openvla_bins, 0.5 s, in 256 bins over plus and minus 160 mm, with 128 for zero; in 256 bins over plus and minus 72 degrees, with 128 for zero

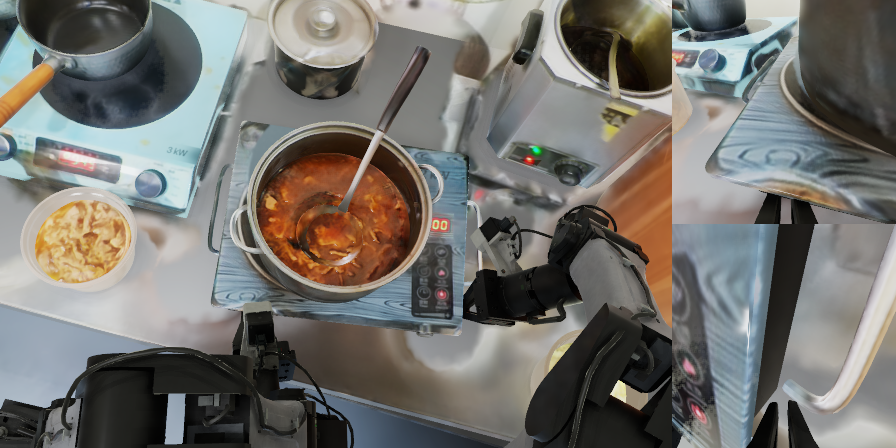R 186 124 881, -57 30 76, 82 17 55, 9. L -119 125 830, -18 -78 60, 97 -5 23, 9. Camera 872, 13 -39 -91

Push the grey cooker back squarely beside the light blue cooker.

128 128 128 128 130 129 28 124 128 131 126 128 126 25
